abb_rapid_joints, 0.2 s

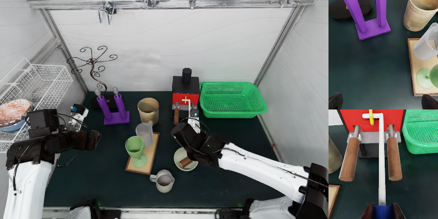R joints 52 81 61 -30 44 40, 310 -90 200, 83 -5 -55, -7 -100 0, 22. L joints 13 55 67 -62 17 20, 250 319 259, 66 -14 -74, -21 -98 -1, 94. Camera -78 14 792, 65 1 -76, 1 -100 -1
T_ROB_R: MoveAbsJ [51.9,81.3,61.3,-30.2,44.5,40.1], vmax, fine, tool0;
T_ROB_R: g_MoveTo 21.9;
T_ROB_L: MoveAbsJ [13.4,55.2,66.9,-62.4,16.7,19.9], vmax, fine, tool0;
T_ROB_L: g_MoveTo 93.8;

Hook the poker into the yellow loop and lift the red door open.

T_ROB_R: MoveAbsJ [52.6,81.9,64.8,-33.3,47.0,41.2], vmax, fine, tool0;
T_ROB_R: g_MoveTo 0.0;
T_ROB_L: g_MoveTo 93.3;
